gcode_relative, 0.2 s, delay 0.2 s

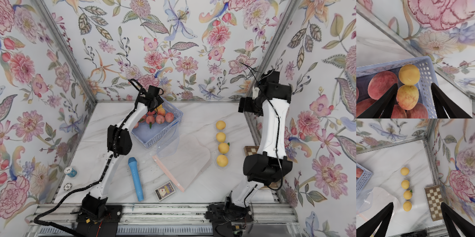R 372 -403 316, 46 -10 -88, -23 -97 0, 92. L 638 88 104, 72 -4 -70, 43 -76 49, 65. Camera -139 -56 880, 64 -1 -77, 0 -100 0

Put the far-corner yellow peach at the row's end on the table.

T1 G91 G1 X0.0 Y0.0 Z0.0 A0.0 B0.0 C0.0 S92.3
T2 G91 G1 X4.8 Y-2.6 Z-9.5 A-0.2 B-1.2 C-0.1 S64.9
